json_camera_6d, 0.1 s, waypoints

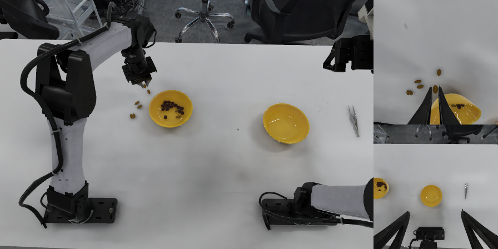R 364 -134 510, 0 -1 100, 100 1 0, 92. L -153 -144 816, 3 43 90, 91 -39 15, 10. Camera 715, -1 -46 -89
{"right": {"position": [0.364, -0.134, 0.510], "rotation": [0.011, -1.000, -0.012, 1.000, 0.011, 0.002], "gripper": 0.092}, "left": {"position": [-0.153, -0.144, 0.816], "rotation": [-0.415, -0.818, 0.399, 0.909, -0.388, 0.151], "gripper": 0.010}}

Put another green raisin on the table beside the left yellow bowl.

{"right": {"position": [0.364, -0.134, 0.510], "rotation": [0.011, -1.000, -0.013, 1.000, 0.011, 0.002], "gripper": 0.092}, "left": {"position": [-0.160, -0.131, 0.844], "rotation": [-0.445, -0.796, 0.410, 0.895, -0.404, 0.187], "gripper": 0.009}}
